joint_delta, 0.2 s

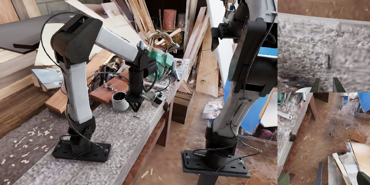R joints -12 76 99 -85 -6 -11, 270 -269 316, 48 0 -88, 1 -100 1, 92. L joints -39 93 58 -54 0 66, 214 58 51, 1 -1 -100, -97 25 -2, 20. Camera -402 -12 545, 83 8 -55, 10 -99 0

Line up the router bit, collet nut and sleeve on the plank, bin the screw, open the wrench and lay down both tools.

L502529476532499507499
